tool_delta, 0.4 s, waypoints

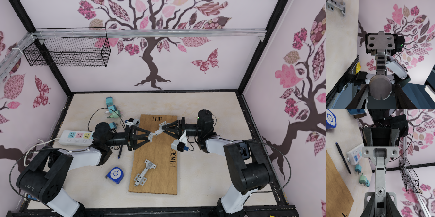R 2 685 442, -100 5 7, -4 -98 17, 16. L -72 679 401, 100 -1 9, -2 -98 18, 42. Camera 883, -1 77 63, 100 1 0

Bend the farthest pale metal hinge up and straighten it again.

R496505498499501499484 L504503502500501501458
